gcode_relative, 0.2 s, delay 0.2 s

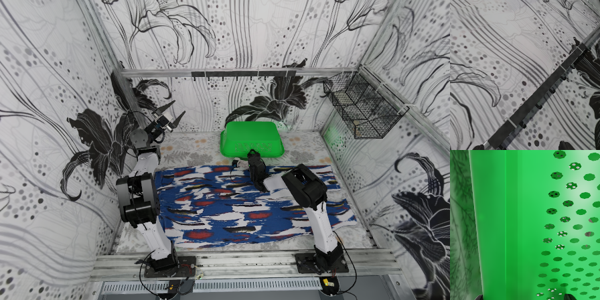R 520 -77 58, 96 -3 -26, 26 4 96, 53. L 486 266 419, 58 -73 37, -35 -63 -69, 49. Camera -109 88 879, 63 -1 -78, -2 -100 0

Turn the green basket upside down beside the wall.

T1 G91 G1 X-7.9 Y0.0 Z0.6 A0.0 B0.6 C0.0 S71.6
T2 G91 G1 X0.0 Y0.0 Z0.0 A0.0 B0.0 C0.0 S49.9
